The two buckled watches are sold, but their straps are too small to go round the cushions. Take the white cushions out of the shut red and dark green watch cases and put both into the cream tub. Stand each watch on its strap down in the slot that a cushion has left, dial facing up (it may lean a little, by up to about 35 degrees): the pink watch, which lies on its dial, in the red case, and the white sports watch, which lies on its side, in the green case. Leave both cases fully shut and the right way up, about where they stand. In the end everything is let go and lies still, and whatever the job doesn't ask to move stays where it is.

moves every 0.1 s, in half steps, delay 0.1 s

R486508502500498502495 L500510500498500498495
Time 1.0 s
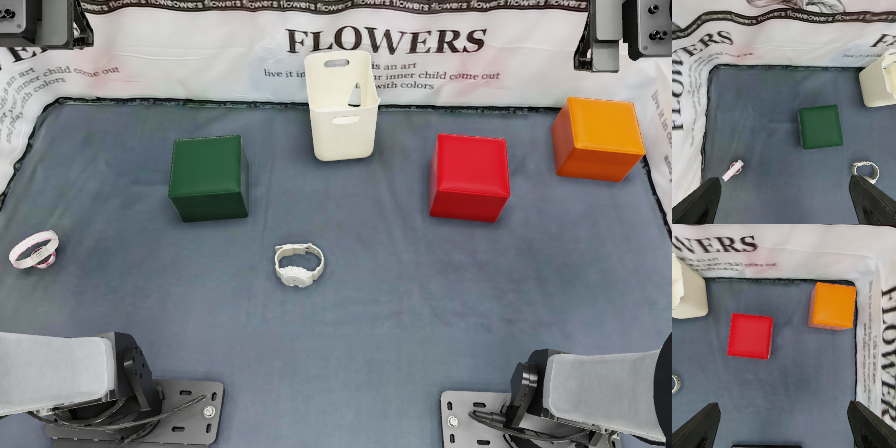C560 R567577337501589546600500499092 L429575343500585552600501500092

R471516502497498504495 L502518500497500495495
R449528504495498505491 L504534501495502493491
R433532504497498508491 L506540503498504490491
R433530502497500510491 L506538501498504490491
R434528498498504510491 L506540499498502488491
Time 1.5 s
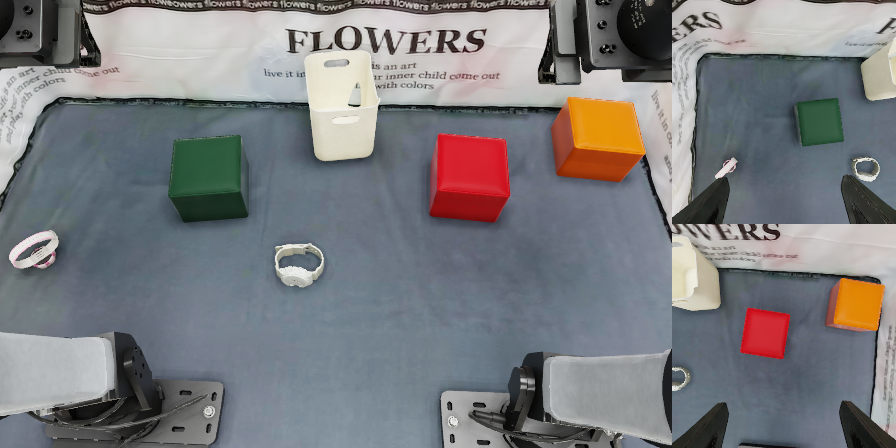C560 R558583338495591542600503505079 L429583343503588547600497499080

R431526500500504510491 L508542499498504486491
R427530499498504510491 L508550499497504483491
R452518497499506508491 L508532501500504488491
R452518497499506508491 L508532501500504488491
R443524501499504508491 L508538503500504486491
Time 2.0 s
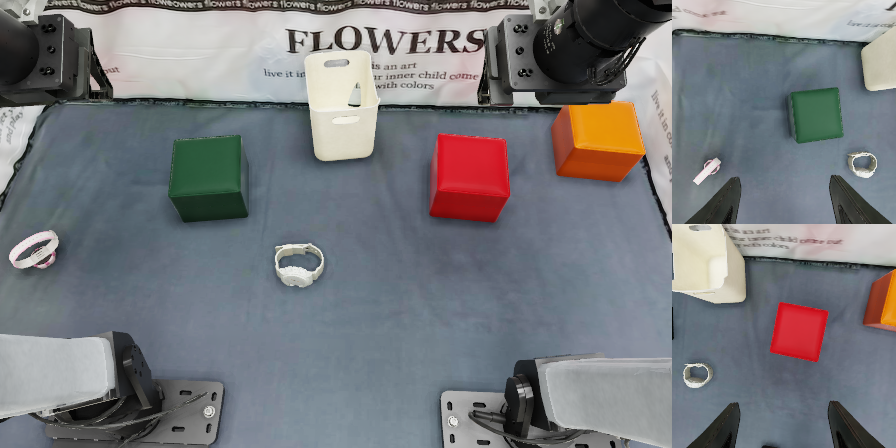C560 R544591339489592538599509508063 L430594343510590542599490499063

R429534501497502510491 L506552499497502483491
R449526500497504508491 L508536501498502488491
R449530502495506507491 L508536501498504486491
R441534505495504509491 L507542505498504486491
R428542505493502509491 L508558503495504483491
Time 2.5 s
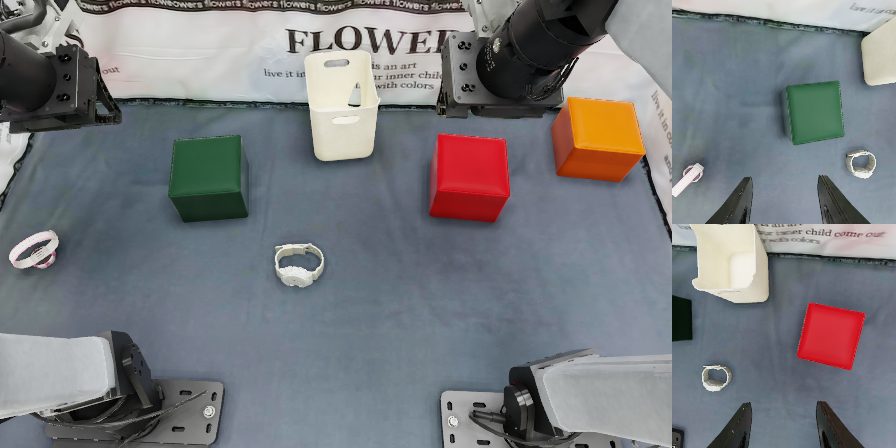C560 R531596340483591537598514511046 L431603342517591538598482499046

R449534502493504507491 L507544505496504485491
R447534502493504507491 L507544505494504485491
R439534503493502509491 L507546507496504485491
R427542503492500511491 L507560505493502483491
R447534500493502507491 L506544503494502485491
